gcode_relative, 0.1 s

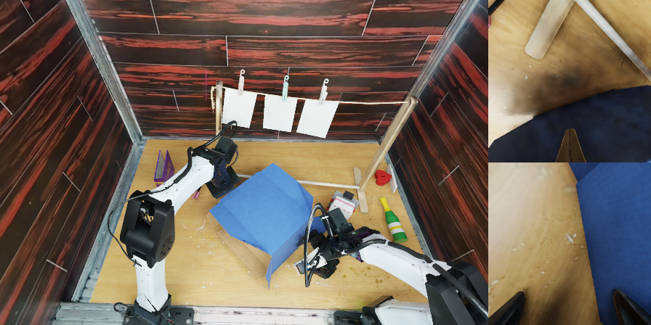R 189 -145 37, 7 46 -89, 82 48 31, 91. L 391 124 123, 23 -16 -96, 50 -83 25, 0. Camera -101 53 893, 63 2 -78, 3 -100 0

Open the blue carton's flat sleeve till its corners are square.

T1 G91 G1 X0.0 Y0.0 Z0.0 A-0.1 B0.1 C0.0 S91.0
T2 G91 G1 X-1.9 Y-2.0 Z0.0 A0.0 B0.0 C0.0 S0.5
